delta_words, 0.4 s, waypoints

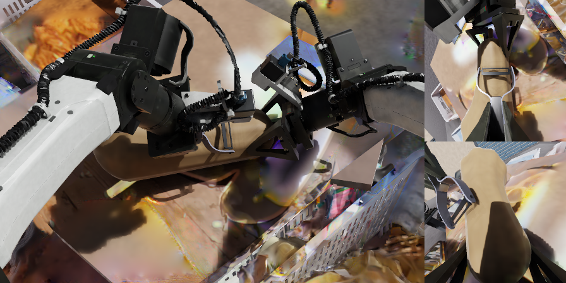R -26 663 495, -94 34 -7, 7 38 92, 85. L -112 563 441, 21 89 40, 6 40 -91, 17. Camera 702, -12 80 59, 99 15 0

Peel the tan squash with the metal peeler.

R right 0 close 39 L left 11 up 1 away 5 ccw 1 tipleft 1 close 17
